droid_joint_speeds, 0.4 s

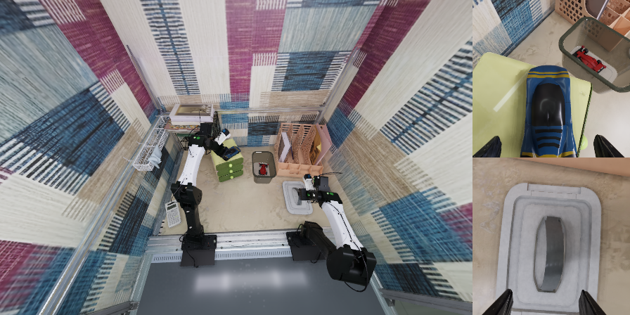R joints -12 51 39 -48 -5 -8, 225 -339 122, 48 -2 -88, -4 -100 0, 53. L joints -11 114 130 -69 29 33, 460 138 307, 41 -58 -70, -80 -59 1, 77. Camera -118 75 925, 63 0 -78, -3 -100 -2

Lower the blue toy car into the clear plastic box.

[0.00, 0.00, 0.00, 0.00, 0.00, 0.00, 0.43, -0.11, 0.29, 0.33, -0.13, -0.16, -0.06, 0.15]
